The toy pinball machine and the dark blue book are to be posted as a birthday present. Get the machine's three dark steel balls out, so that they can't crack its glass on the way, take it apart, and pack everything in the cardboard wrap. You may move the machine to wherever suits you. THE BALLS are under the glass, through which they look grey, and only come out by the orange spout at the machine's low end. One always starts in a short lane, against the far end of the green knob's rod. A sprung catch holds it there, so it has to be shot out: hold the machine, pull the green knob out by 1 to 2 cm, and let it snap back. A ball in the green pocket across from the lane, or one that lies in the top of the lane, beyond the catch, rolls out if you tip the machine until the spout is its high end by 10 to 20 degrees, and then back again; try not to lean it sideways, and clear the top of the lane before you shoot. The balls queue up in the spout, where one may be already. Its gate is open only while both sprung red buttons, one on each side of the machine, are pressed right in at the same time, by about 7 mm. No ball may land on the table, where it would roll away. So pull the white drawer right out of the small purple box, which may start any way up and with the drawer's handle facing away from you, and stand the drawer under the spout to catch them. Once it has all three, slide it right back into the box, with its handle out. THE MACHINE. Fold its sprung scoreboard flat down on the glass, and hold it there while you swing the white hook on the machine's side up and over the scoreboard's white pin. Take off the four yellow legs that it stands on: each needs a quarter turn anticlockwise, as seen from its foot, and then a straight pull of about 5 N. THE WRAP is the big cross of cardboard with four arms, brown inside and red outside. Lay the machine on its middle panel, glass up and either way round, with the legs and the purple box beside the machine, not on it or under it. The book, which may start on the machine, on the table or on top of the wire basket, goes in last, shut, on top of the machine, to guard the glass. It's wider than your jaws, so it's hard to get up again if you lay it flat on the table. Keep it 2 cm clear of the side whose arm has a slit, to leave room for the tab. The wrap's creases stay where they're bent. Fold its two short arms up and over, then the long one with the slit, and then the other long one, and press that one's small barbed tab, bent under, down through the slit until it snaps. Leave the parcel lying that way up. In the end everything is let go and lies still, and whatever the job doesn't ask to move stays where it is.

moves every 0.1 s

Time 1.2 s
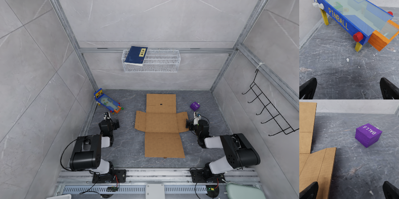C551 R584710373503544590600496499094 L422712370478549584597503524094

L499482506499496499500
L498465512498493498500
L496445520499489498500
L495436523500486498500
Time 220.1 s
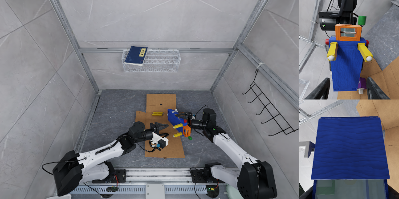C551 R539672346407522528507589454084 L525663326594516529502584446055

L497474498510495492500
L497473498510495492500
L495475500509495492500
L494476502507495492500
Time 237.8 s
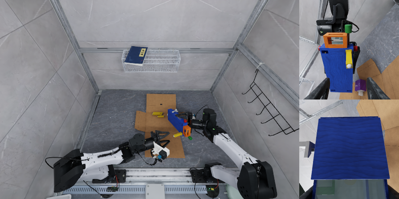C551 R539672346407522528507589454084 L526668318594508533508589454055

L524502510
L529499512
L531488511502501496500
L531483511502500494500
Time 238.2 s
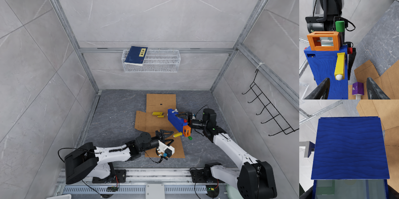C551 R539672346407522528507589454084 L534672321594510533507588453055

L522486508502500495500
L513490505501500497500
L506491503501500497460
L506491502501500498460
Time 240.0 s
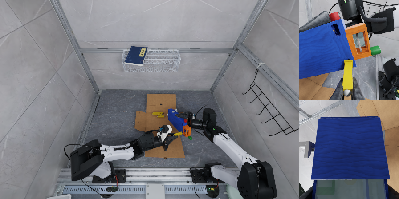C551 R540671346407522528507589454084 L538670320595507530530473409011

L485495498465498487490
L476496495483499494490
L470497493492499497490
L471503508499502502490
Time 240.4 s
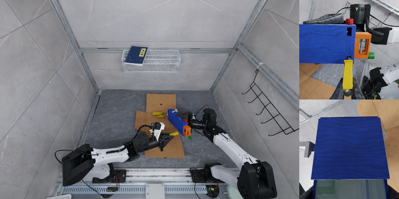C551 R540671346407522528507589454084 L531666319595502531528452417011

L475514521502505508490
L480522527504507511490
L484527523505512514490
L487528520507515514490
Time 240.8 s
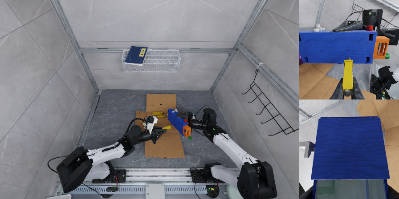C551 R540671346407522528507589454084 L522670331595508531531455416011

L486528523508516514490
L494516512507515510490
L495512512508515509490
L494513516509516509490
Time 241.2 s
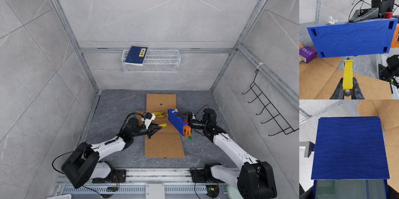C551 R540671346407522528507589455084 L517676338596515523527463411011

L490520526509515511490
L492519520506512509490
L493520516506514509490
L492522518507515509490
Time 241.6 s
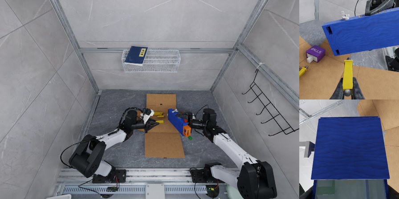C551 R540671346407522528507589455084 L514681348596522517523471407011

L491525526507515510490
L491522519505512508490
L493524515504513508490
L493526517504513508490
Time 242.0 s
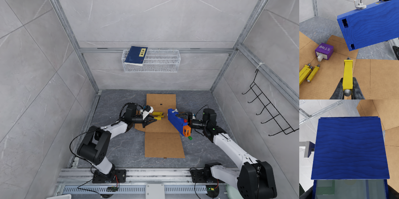C551 R540671346407522528507589455084 L511686356595528513519478404011

L491529525505514509490
L491526517502511507490
L492527514502512507490
L493529514502513507490
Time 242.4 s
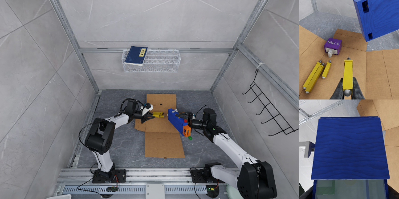C551 R540671346407522528507589455084 L508693367593536508513488402011

L493531522503513508490
L492527514500510506490
L493529510499511506490
L494530512499511506490
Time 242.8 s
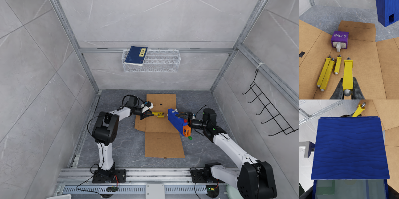C551 R540671346407522528507589455084 L507699375591542504507494400011

L495531519500511506490
L493529511498509505490
L493529504497508504490
L494527499496507504490
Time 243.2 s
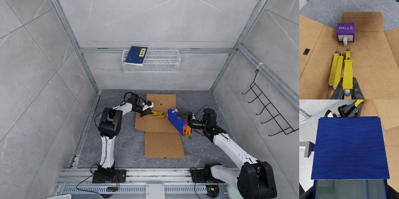C551 R540671346407522528507589455084 L506706383588547500499500400011

L495526500496505503490
L495524500495504503490
L495521498495503502490
L495518498495503502490
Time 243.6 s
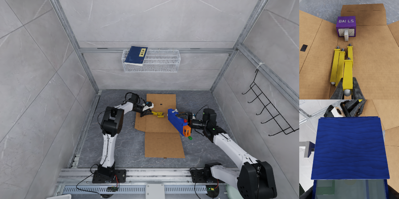C551 R540671346407522528507589454084 L506711385587549498496502400011

L495518495494502501490
L496518495494502501490
L496519494494502501490
L496520494494502500490
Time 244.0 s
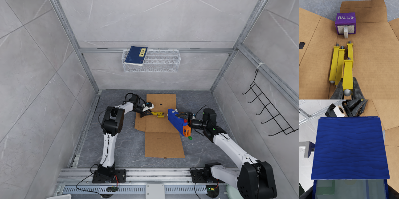C551 R540671346407522528507589454084 L506714385587549497496502400011

L496518494494501500490
L497515495494501500490
L496513494494501500490
L496513493494501500490
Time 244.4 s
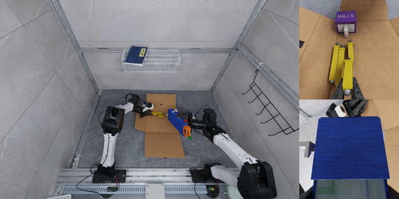C551 R540671346407522528507589454084 L506714386587549497496502400011

L496513493494501500490
L496513493494501500490
L496513492493501500490
L496513492493501500490
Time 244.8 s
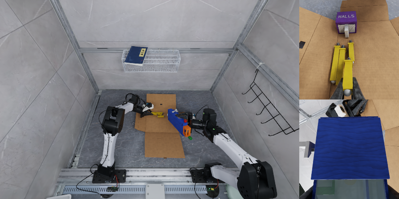C551 R540671346407522528507589454084 L506714386587549498496503400011

L496513492493501500490
L496513492493501500490
L496513492493501500490
L496514492493501500490
L496512492493501500490
L498508492494501500490
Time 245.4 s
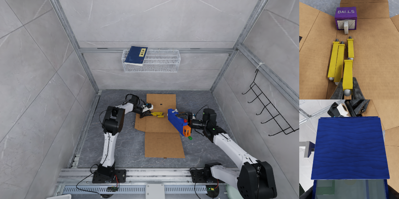C551 R540671346407522528507589454084 L505717386587550497496501400011

L499504493495502500490
L500503493496502499490
L500502494496502499490
L500501495497501499490
